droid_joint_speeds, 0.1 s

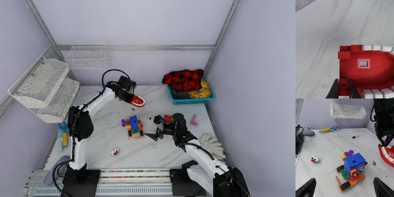R joints 20 57 26 9 -49 -24, 227 -83 200, 30 91 -27, 95 -28 10, 91. L joints -28 123 114 -54 2 4, 465 49 150, 39 -24 -89, -53 -85 0, 16. Camera -105 -70 883, 62 -1 -79, -1 -100 1

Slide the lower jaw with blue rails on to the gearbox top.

[0.45, -0.33, 0.12, -0.41, 0.83, 0.38, 0.00, -0.09, -0.39, -0.25, -0.15, 0.14, 0.28, 1.00]
